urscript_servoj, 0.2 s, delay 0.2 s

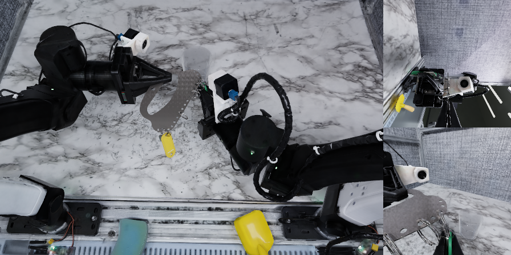R joints 68 79 18 60 36 1, 226 -19 195, 86 51 0, 51 -86 0, 5. L joints -20 76 29 46 70 -90, 222 54 239, 0 -100 -1, 2 -1 100, 2. Camera -136 -7 707, 47 1 -88, 2 -100 -1
servoj([1.1788, 1.3804, 0.3139, 1.0548, 0.6347, 0.0236]) # right
rq_move(243) # right
servoj([-0.3505, 1.3258, 0.5015, 0.7947, 1.2198, -1.5730]) # left
rq_move(250) # left

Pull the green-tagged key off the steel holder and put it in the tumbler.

servoj([1.1386, 1.3787, 0.2732, 1.0737, 0.5408, 0.0230]) # right
rq_move(255) # right
rq_move(255) # left
